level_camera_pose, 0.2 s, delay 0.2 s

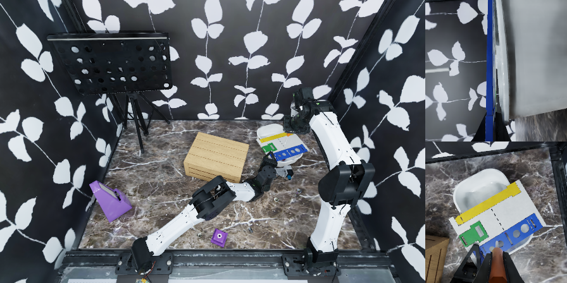R 346 649 596, 8 89 46, 99 -1 -15, 14. L 287 795 565, 34 3 94, -6 100 -1, 4. Camera 871, 1 78 63, 100 -1 0
R587662399508589546599499485014 L572699391534503594494600499004

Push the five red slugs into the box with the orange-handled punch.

R605643379506586551599500488000 L571685391535504594493600498000
